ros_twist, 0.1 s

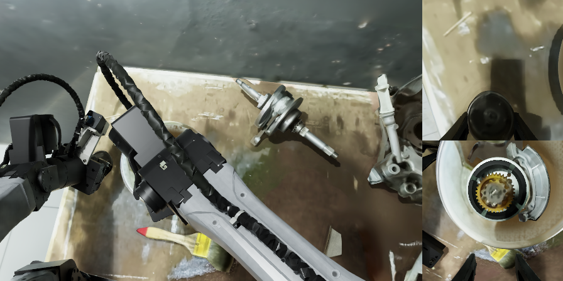R 198 83 130, 7 15 -99, 64 -77 -7, 45. L 245 276 21, 44 -10 -89, -22 -98 0, 49. Camera 93 -5 700, 35 8 -93, 22 -97 0

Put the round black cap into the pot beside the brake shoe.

right_twist: {linear: {x: -0.050, y: -0.035, z: -0.005}, angular: {x: 0.19, y: -0.12, z: 0.41}}
right_gripper: {position: 0.044}
left_twist: {linear: {x: 0.016, y: -0.003, z: 0.159}, angular: {x: -0.02, y: -0.03, z: -0.09}}
left_gripper: {position: 0.005}
